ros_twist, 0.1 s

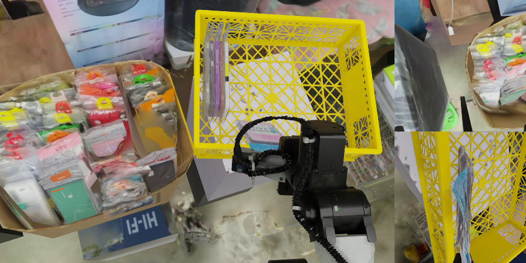R 246 -313 173, 56 -3 -83, 83 -5 56, 1. L 278 355 290, 44 -3 -90, 1 -100 3, 94. Camera 57 -84 911, 30 -8 -95, -4 -100 7

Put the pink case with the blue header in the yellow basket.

right_twist: {linear: {x: 0.000, y: 0.000, z: 0.000}, angular: {x: 0.00, y: 0.00, z: 0.00}}
right_gripper: {position: 0.000}
left_twist: {linear: {x: 0.000, y: 0.000, z: 0.000}, angular: {x: 0.00, y: 0.00, z: 0.00}}
left_gripper: {position: 0.094}
